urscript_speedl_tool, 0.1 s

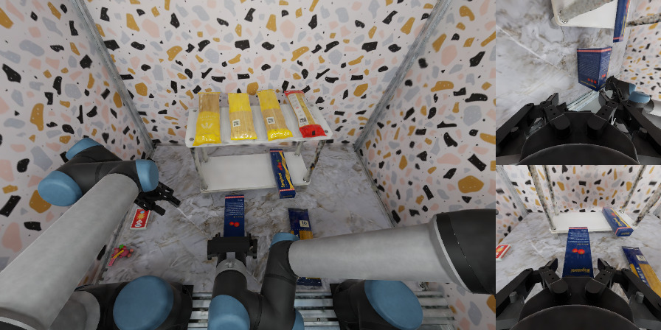R -36 632 235, -3 61 79, 100 0 3, 84. L -245 594 309, 65 73 -21, 75 -67 -2, 85. Camera 794, 1 77 64, 100 -2 0

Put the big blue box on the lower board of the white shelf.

speedl(in_tool([-0.058, -0.003, 0.062, 0.00, 0.00, 0.00]), a=5) # right
rq_move(1) # right
speedl(in_tool([0.000, 0.000, 0.000, 0.00, 0.00, 0.00]), a=5) # left
rq_move(0) # left
